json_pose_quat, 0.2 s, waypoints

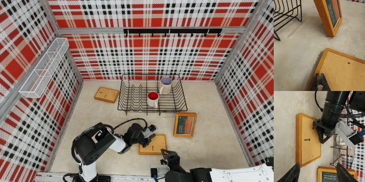R 119 -64 119, 72 45 -52, 58 2 82, 63. L 259 -27 39, 36 -80 -49, -91 -41 1, 5. Camera -91 42 887, 64 4 -77, 4 -100 -2
{"right": {"position": [0.119, -0.064, 0.119], "rotation": [0.171, 0.531, 0.692, 0.458], "gripper": 0.063}, "left": {"position": [0.259, -0.027, 0.039], "rotation": [0.276, 0.726, -0.466, 0.424], "gripper": 0.005}}

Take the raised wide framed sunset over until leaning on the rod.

{"right": {"position": [0.119, -0.063, 0.119], "rotation": [0.169, 0.532, 0.694, 0.456], "gripper": 0.064}, "left": {"position": [0.269, -0.025, 0.039], "rotation": [0.343, 0.779, -0.424, 0.309], "gripper": 0.000}}
